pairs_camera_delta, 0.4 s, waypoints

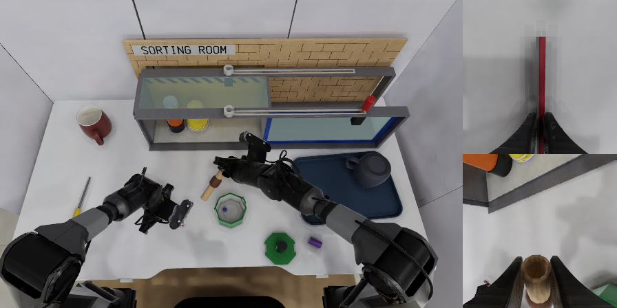R -14 35 797, -51 -9 86, 78 37 50, 20. L -200 178 859, -1 44 90, -43 81 -41, 6. Camera 868, 1 -45 -89

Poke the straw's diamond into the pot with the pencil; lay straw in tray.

R: position x=+14 y=+13 z=-56 rotation rx=+30.3 ry=-2.7 rz=-21.7 grip=-12 | L: position x=+53 y=-90 z=-37 rotation rx=+24.7 ry=+5.9 rz=-19.7 grip=-6
